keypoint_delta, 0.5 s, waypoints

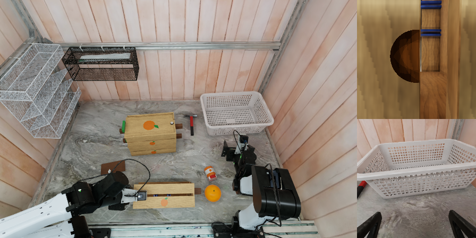R 274 783 491, 4 24 97, 100 3 -5, 94. L -195 785 258, 33 86 39, 1 41 -91, 24. Camera 882, 0 77 63, 100 0 0

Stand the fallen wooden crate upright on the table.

R500500500 L510517475499430614496435559
